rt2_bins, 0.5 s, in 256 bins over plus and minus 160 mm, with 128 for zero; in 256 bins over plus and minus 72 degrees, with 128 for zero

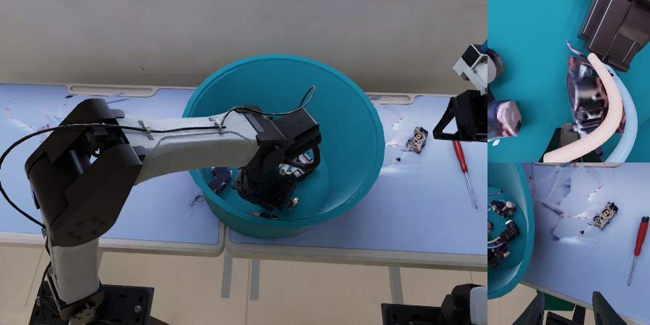R 284 -290 179, 19 30 -94, 17 -95 -27, 48. L 210 4 20, -2 -9 -100, -44 -89 9, 17. Camera -72 7 719, 47 6 -88, 7 -100 -3

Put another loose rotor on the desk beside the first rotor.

0 128 128 128 128 128 128 119 128 128 162 128 128 128 255
